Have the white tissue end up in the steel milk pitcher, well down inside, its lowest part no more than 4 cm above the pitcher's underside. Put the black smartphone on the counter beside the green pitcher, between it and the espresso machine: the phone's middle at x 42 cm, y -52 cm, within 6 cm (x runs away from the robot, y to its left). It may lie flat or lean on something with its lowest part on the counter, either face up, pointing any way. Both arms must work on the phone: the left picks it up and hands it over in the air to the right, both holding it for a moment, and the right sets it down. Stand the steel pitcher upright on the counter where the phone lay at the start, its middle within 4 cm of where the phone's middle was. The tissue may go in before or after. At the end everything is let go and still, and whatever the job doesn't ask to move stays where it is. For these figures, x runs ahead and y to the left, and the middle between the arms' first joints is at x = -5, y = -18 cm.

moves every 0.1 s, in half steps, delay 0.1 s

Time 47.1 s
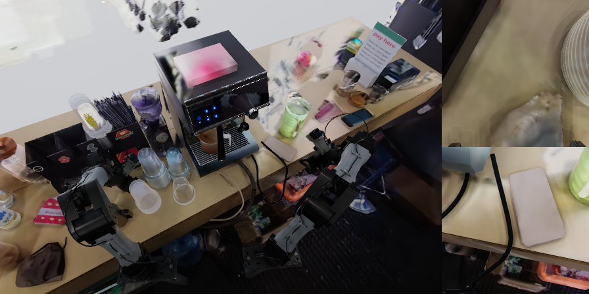C557 R584702369454572551575501566091 L402735360526588540583501444074

L505534478492494498500
L505534477492494498500
L505534478492494498500
L505530478492496498500
L505526478492496498500
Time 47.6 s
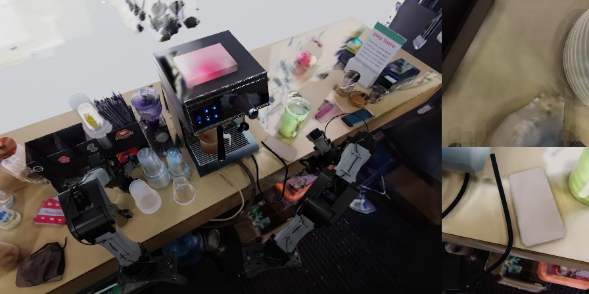C557 R584702369454572551575501566091 L403737360526588540583501444074

L505522478494496499500
L504520480494496499500
L504520480494496499500
L502518482494496499500
L501514484494496499500
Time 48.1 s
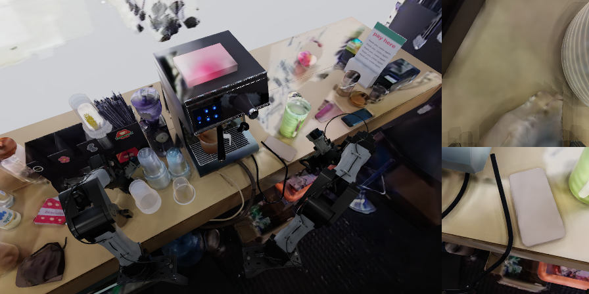C557 R584702369454572551575501566091 L403739359526588539583500444074

L498508489
L497506493
L495504497
L496502499
hold
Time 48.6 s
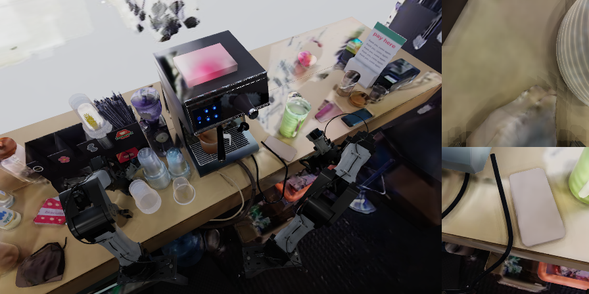C557 R584702369454572551575501566091 L404740357526589538584499445074

hold
L498504500
L498506500
L498506498500500500495
L500504498500500500495
L503504497498500500495
L503504495498500498495
L503504495498500500495
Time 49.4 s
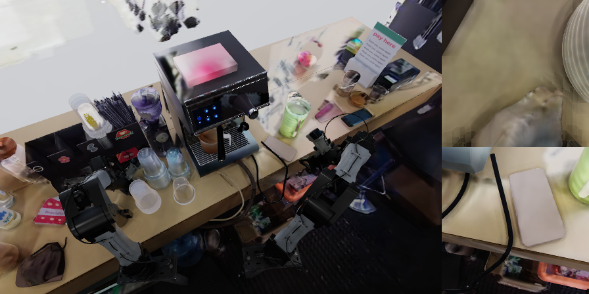C557 R584702369454572551575501566091 L403740358525589539584500446067

L505504495498500500495
L503504495498500500495
L503504495498500500495
L503504495498500500495
L503504495498500500495
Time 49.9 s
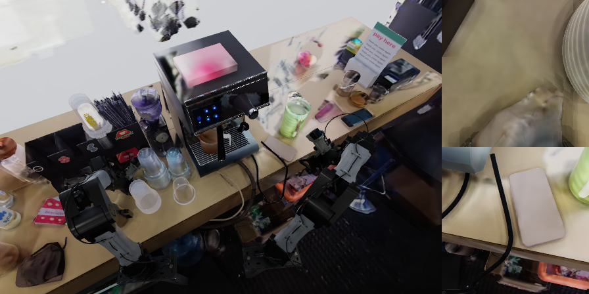C557 R584702369454572551575501566091 L403740358525589539584500446059

L501504494498500500495
L501504494498500500495
L503504495498500500495
L503504495498500500495
L501504494498500500495
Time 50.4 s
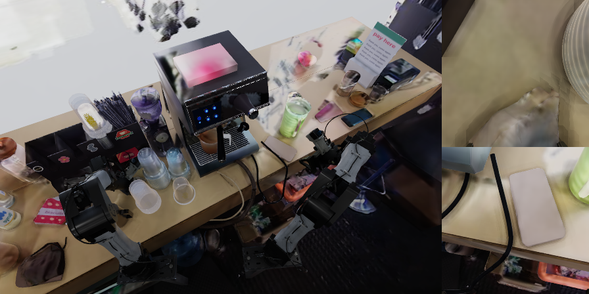C557 R584702369454572551575501566091 L403740358525588539584500446052

L501504494498500500495
L503504495498500500495
L503504495498500500508
L501504494
L501504494
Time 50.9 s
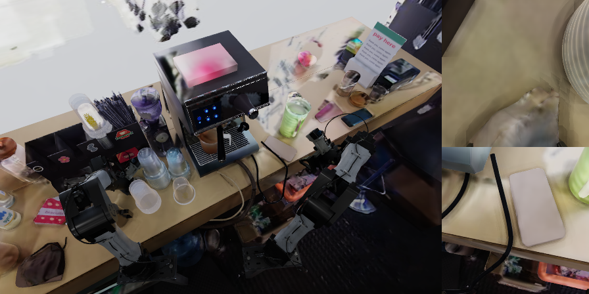C557 R584702369454572551575501566091 L403740358525588539584500446052

L503504495
L503504495
L501504494
L501504494
L501504494
L497484497
L492462500
L488428508
L479394520
L467374532510482500500
L462366535511464494500
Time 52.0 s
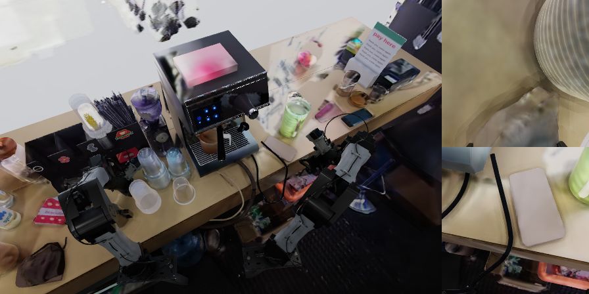C557 R584702369454572551575501566091 L405736354530591530584490447052

L467388522504442482500
L473410513500428473500
L479426510498426469500
L483430511498430469500
L485432513500434471500
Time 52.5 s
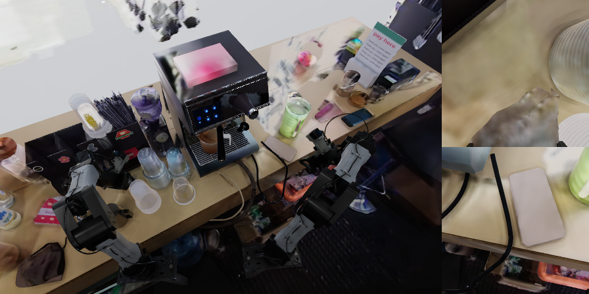C557 R584702369454572551575501566091 L401725352529590532595476482052

L485434513501436474500
L484434509500428469500
L485434503497422467500
L489440496494418462500
L492444490490418459500
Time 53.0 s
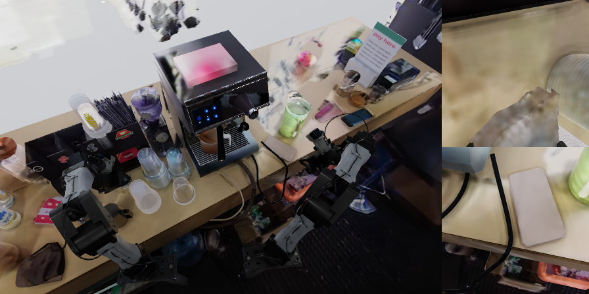C557 R584702369454572551575501566091 L398721350529588537588460526052

L495450483489416455500
L496452481487416454500
L497450477488416452500
L497450477489418455500
L497450475489418455500
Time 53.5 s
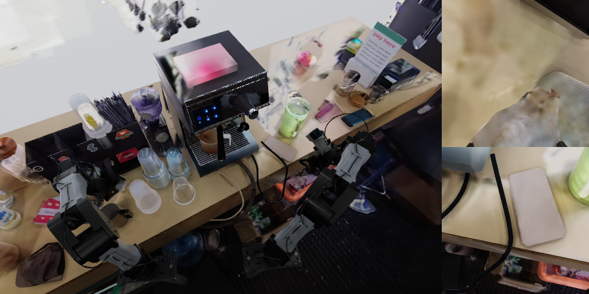C557 R584702369454572551575501566091 L396717345532586541549448571052

L497450475490418453500
L498448473488418452500
L498450471488418452500
L498450469490420453500
L497450467490420453500
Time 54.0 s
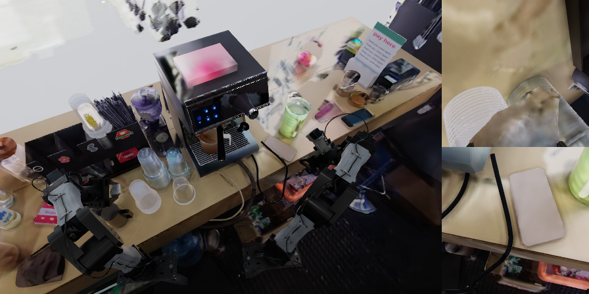C557 R584702369454572551575501566091 L395713337533583546491454589052

L497450467490420451500
L497450467490422451500
L497450467490422451500
L495452466490422453500
L495452466490422453500
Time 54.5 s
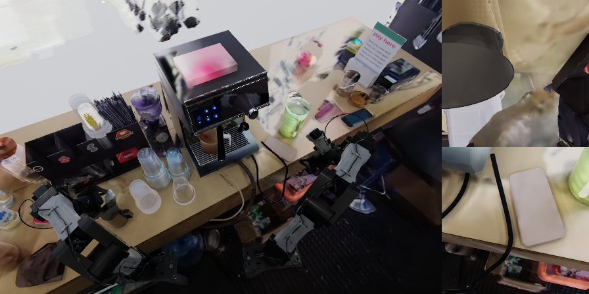C557 R584702369454572551575501566091 L395708327533579552437477574052

L497454465490422453500
L497460467491426457500
L496466471490430459500
L498488481494448470500
L500510490498464479500
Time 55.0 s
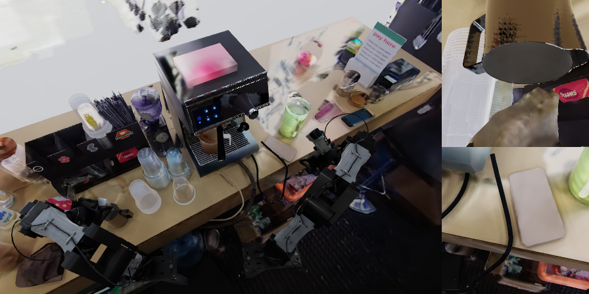C557 R584702369454572551575501566091 L394704319529577557407507537052

L500506498502480488500
L497492503507488497500
L492482507510494502500
L494480507509496504500
L494480507509496504500
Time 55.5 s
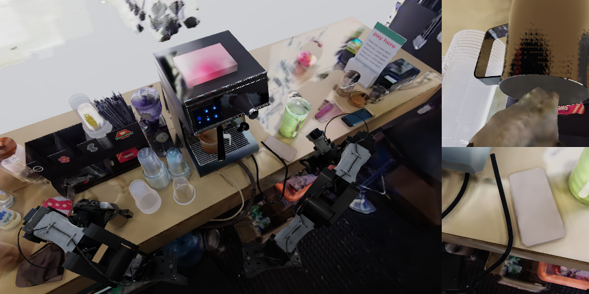C557 R584702369454572551575501566091 L395708317530576557405517527052

L494480507509496504500
L494482507507498504500
L495486505505498503500
L495490505
L495492503
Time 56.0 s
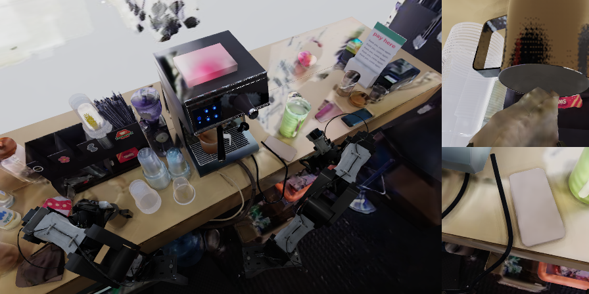C557 R584702369454572551575501566091 L395706317528575560405516526052

L496494501
L496496501
L496496501
L496496501
L496496501
L496498501
hold
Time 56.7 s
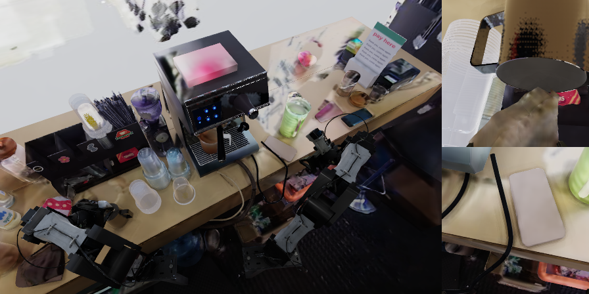C557 R584702369454572551575501566092 L394705318528574561404515525052

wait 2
L498514502
L495526505
L496534499
L505542495496502491500
L512542490494502489500
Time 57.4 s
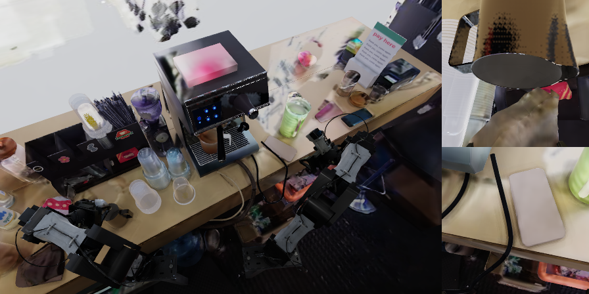C557 R584702369454572551575501566092 L391706319523574563404509525052

L510540490494502491500
L508538490496502491500
L509540488496502491500
L513536488496504491500
L513538488493504492500
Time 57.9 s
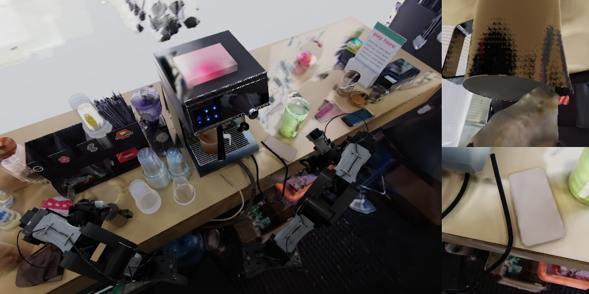C557 R584702369454572551575501566092 L390708319524574563404510524052

L511544486493504492500
L512544484491504492500
L516544483490504490500
L518544483490504490500
L518544483488504489500
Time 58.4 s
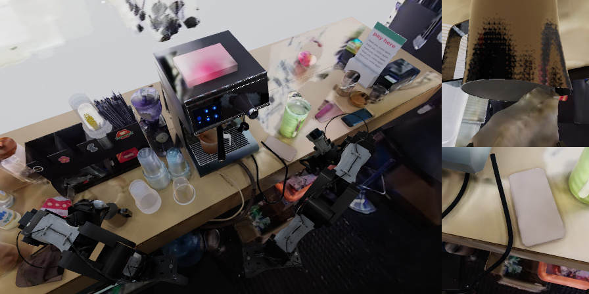C557 R584702369454572551575501566092 L389709319523572565404509525052

L518544483488502489500
L520542484488502491500
L518536483487502493500
L513524488493502494500
L507512495
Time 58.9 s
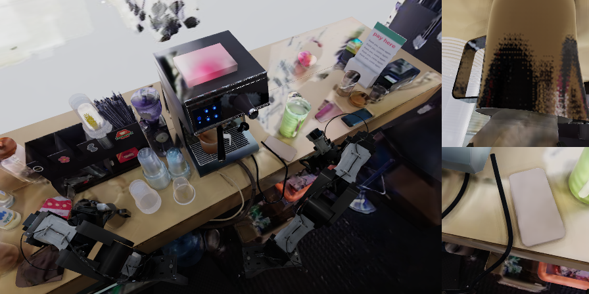C557 R584702369454572551575501566092 L390713317526574562404513525052

L504504499
hold
L502498500500500500514
L502498500500500500510
hold
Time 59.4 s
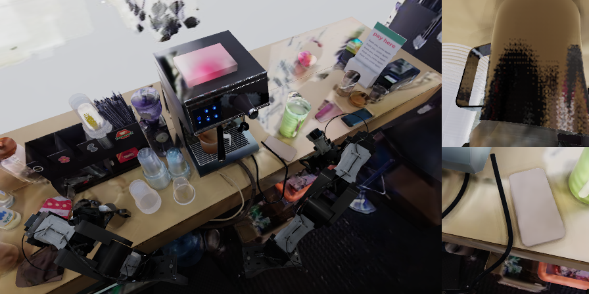C557 R584702369454572551575501566092 L391714317527575560404514526060

hold
hold
hold
L498484500
L497472495
L489446485
